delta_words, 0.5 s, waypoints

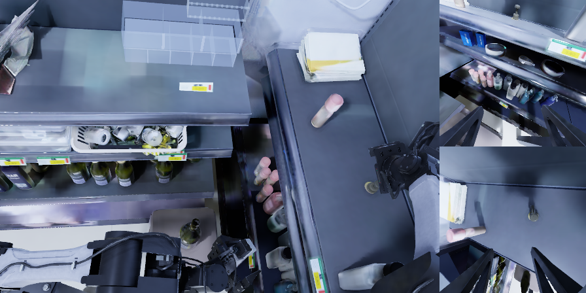R 535 672 333, 30 84 46, 32 36 -88, 63. L 242 897 140, 85 35 39, 47 -18 -86, 92. Camera 828, 16 88 45, 98 -18 0

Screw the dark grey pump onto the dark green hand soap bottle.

R right 34 down 45 near 8 tipnear 10 ccw 4 tipright 4 open 1 L left 105 down 57 away 25 tipaway 2 ccw 17 tipleft 10 open 1
